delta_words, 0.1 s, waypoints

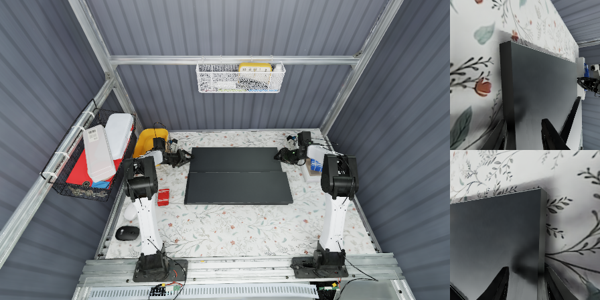R 300 863 637, -51 78 38, 84 54 3, 37. L -186 860 633, 74 54 41, 60 -80 -3, 38. Camera 887, 0 78 63, 100 -1 0

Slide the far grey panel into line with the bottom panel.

R left 20 up 7 near 11 tipnear 1 ccw 1 tipleft 2 close 1 L right 4 up 4 near 6 tipnear 2 close 1
